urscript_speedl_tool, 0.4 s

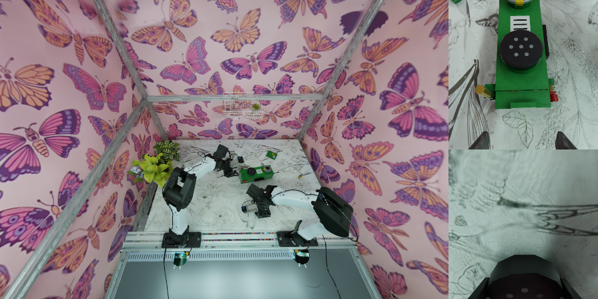R 205 872 258, 0 100 0, -14 0 99, 59. L 74 770 471, 69 71 11, 15 0 -99, 56. Camera 889, 0 76 65, 100 0 0

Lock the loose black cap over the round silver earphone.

speedl(in_tool([-0.067, 0.124, -0.099, -0.01, 0.09, -0.03]), a=5) # right
rq_move(204) # right
speedl(in_tool([0.000, 0.000, 0.000, 0.00, 0.00, 0.00]), a=5) # left
rq_move(100) # left
